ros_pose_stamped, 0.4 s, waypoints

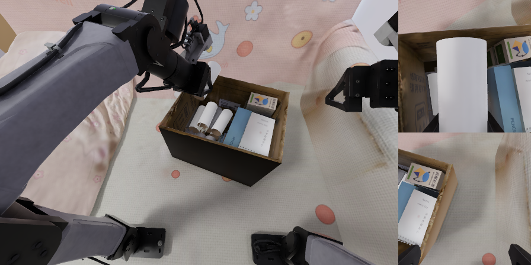R 270 -266 327, 49 0 -87, 0 -100 0, 92. L 368 29 250, 40 -47 -78, -48 -84 26, 38. Camera 50 19 565, 49 4 -87, 5 -100 -1
right_pose: {position: {x: 0.2703, y: -0.2656, z: 0.3266}, orientation: {x: -0.968, y: -0.001, z: -0.253, w: 0.002}}
right_gripper: {position: 0.0920}
left_pose: {position: {x: 0.3685, y: 0.0294, z: 0.2496}, orientation: {x: 0.923, y: -0.202, z: 0.260, w: 0.200}}
left_gripper: {position: 0.0380}

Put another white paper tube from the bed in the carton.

right_pose: {position: {x: 0.2702, y: -0.2655, z: 0.3267}, orientation: {x: -0.967, y: -0.001, z: -0.253, w: 0.003}}
left_pose: {position: {x: 0.3692, y: -0.0205, z: 0.1503}, orientation: {x: 0.958, y: -0.133, z: 0.178, w: 0.181}}
left_gripper: {position: 0.0346}
